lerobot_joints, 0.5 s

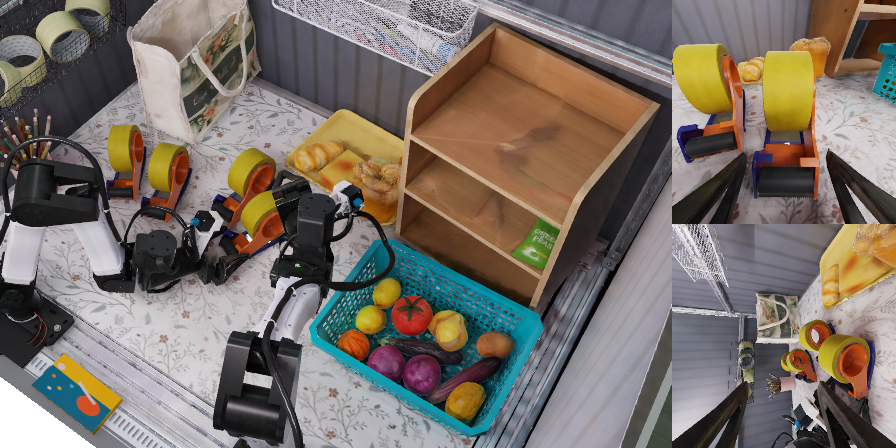R joints 21 81 49 15 -28 74, 377 -73 230, 62 74 -25, -5 -27 -96, 71. L joints -50 116 26 72 -26 -10, 325 43 36, 90 -35 -26, -36 -93 2, 80. Camera -249 -593 1248, 49 33 -81, 55 -83 -1
{"right_j1.pos": 20.9, "right_j2.pos": 81.2, "right_j3.pos": 49.4, "right_j4.pos": 14.9, "right_j5.pos": -28.0, "right_j6.pos": 73.7, "right_grip.pos": 79, "left_j1.pos": -49.8, "left_j2.pos": 115.5, "left_j3.pos": 25.7, "left_j4.pos": 72.0, "left_j5.pos": -26.4, "left_j6.pos": -10.1, "left_grip.pos": 89}

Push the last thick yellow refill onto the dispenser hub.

{"right_j1.pos": 20.9, "right_j2.pos": 81.2, "right_j3.pos": 49.4, "right_j4.pos": 14.9, "right_j5.pos": -28.0, "right_j6.pos": 73.7, "right_grip.pos": 80, "left_j1.pos": -53.9, "left_j2.pos": 87.5, "left_j3.pos": 21.0, "left_j4.pos": 46.9, "left_j5.pos": -30.3, "left_j6.pos": -11.8, "left_grip.pos": 89}
